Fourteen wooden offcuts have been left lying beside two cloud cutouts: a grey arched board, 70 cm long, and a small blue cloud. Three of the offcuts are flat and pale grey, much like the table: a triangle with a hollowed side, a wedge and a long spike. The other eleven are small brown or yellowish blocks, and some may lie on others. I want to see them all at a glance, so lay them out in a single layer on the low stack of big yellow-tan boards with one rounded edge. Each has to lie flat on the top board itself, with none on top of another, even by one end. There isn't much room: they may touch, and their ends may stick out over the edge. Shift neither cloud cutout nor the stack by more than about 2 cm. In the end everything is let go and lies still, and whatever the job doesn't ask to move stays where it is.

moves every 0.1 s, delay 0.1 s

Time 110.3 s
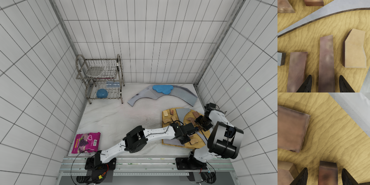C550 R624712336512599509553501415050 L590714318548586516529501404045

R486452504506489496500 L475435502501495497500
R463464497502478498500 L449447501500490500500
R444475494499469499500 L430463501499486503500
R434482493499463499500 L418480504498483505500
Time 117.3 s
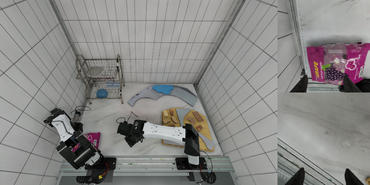C550 R497695309487598515577500564059 L399696321499600507600501501058

hold
hold
hold
hold
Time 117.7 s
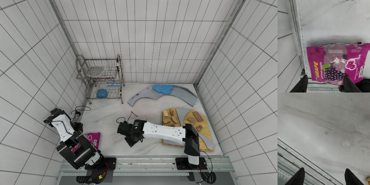C550 R497695309487598515577500564059 L399696321499600507600501501058

hold
hold
hold
hold
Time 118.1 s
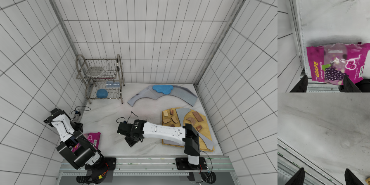C550 R497695309487598515577500564059 L399696321499600507600501501058

done
